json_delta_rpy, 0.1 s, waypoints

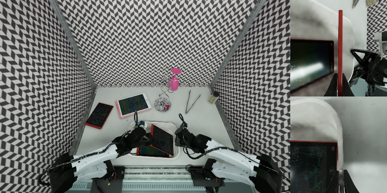R 183 -148 73, 42 16 -89, -7 -98 -21, 8. L 171 24 143, 37 -69 -62, -6 -68 73, 5. Camera -108 69 910, 63 1 -78, 0 -100 -1

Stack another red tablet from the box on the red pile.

{"right": {"position": {"x": -17.3, "y": 7.6, "z": -8.5}, "rotation": {"roll": 0.0, "pitch": 4.1, "yaw": 6.0}, "grip": 0.00}, "left": {"position": {"x": 12.6, "y": 15.7, "z": 11.9}, "rotation": {"roll": 0.6, "pitch": -1.6, "yaw": 3.5}, "grip": 0.00}}
